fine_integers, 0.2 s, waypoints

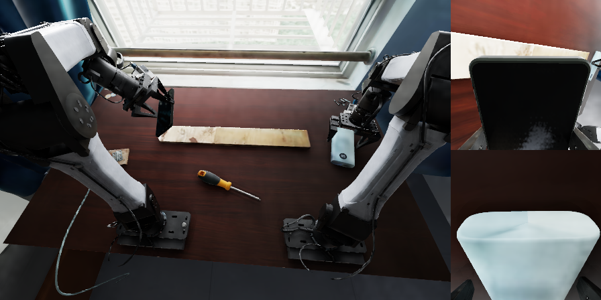R 309 -366 25, -19 6 -98, -27 -96 -1, 94. L 299 233 179, 12 -60 -79, 16 -78 61, 73. Camera -86 2 568, 53 7 -84, 7 -100 -4
30949,-36551,2518,-30604,4122,3066,9395,29920,23301,17854,24737,2527,801,7294

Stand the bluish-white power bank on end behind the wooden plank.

31168,-36752,2057,-30817,3638,2786,9442,29911,23289,17809,24790,2446,828,3252
